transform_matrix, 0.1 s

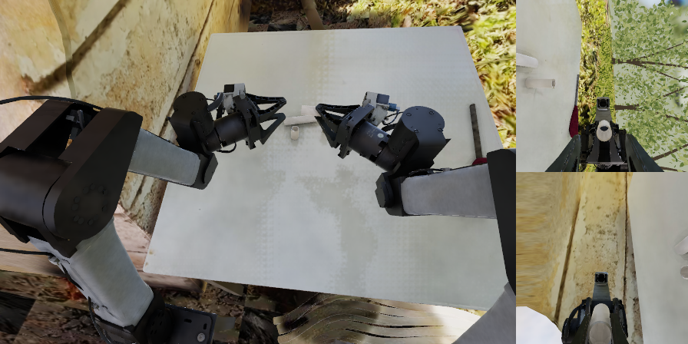R 432 -27 152, 58 81 -2, -3 -1 -100, 19. L 432 57 151, 58 -82 -2, 3 0 100, 42. Camera 58 3 553, 47 16 -87, 18 -98 -8
right matrix: 0.811 -0.027 0.585 0.432 -0.585 -0.010 0.811 -0.027 -0.016 -1.000 -0.024 0.152; gripper: 0.019
left matrix: 0.815 0.028 0.579 0.432 0.579 -0.001 -0.815 0.057 -0.022 1.000 -0.017 0.151; gripper: 0.042

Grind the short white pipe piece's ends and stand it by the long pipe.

right matrix: 0.819 -0.020 0.574 0.429 -0.574 0.000 0.819 -0.022 -0.016 -1.000 -0.011 0.153; gripper: 0.005
left matrix: 0.815 0.028 0.579 0.432 0.580 -0.001 -0.815 0.057 -0.022 1.000 -0.017 0.151
